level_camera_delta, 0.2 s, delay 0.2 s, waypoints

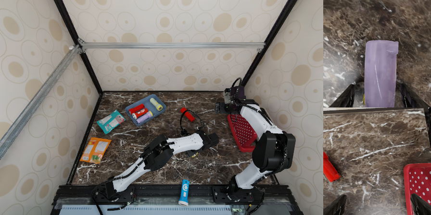R 388 707 561, 2 83 56, 100 0 -4, 93. L 178 860 369, -13 94 32, 84 -6 54, 63. Camera 879, 0 78 63, 100 -1 0

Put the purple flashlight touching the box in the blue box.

R500499500500500499500 L501498503500499500501
